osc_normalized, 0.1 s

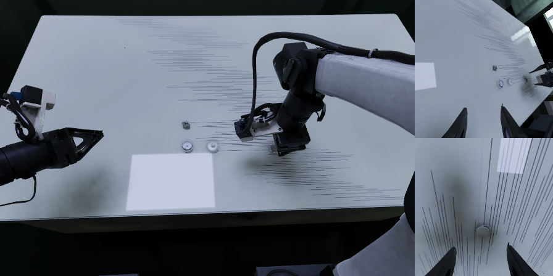R 320 -196 49, -1 0 -100, 100 7 -1, 58. L 305 215 126, 61 -61 -51, -25 -75 61, 38. Camera 64 0 561, 47 -4 -88, -5 -100 3

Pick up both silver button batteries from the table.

[0.006, 0.000, -0.045, 0.000, 0.000, 0.000, -0.27, 0.000, 0.000, 0.000, 0.000, 0.000, 0.000, 0.18]
